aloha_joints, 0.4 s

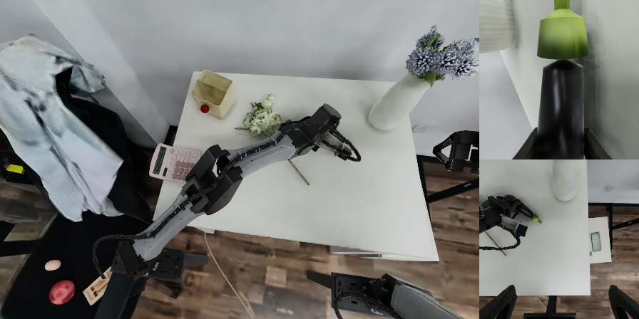R joints -14 77 99 -84 -6 -11, 273 -357 314, 48 0 -88, -2 -100 -1, 93. L joints -48 154 129 -16 -7 85, 475 -186 29, 59 -47 -66, -50 42 -76, 44. Camera 52 -2 716, 38 12 -92, 13 -99 -7
[-0.839, 2.689, 2.251, -0.281, -0.121, 1.482, 0.47, -0.236, 1.339, 1.720, -1.469, -0.112, -0.192, 1.00]

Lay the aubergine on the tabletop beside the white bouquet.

[-0.840, 2.688, 2.246, -0.288, -0.118, 1.479, 0.70, -0.236, 1.339, 1.720, -1.469, -0.112, -0.192, 1.00]
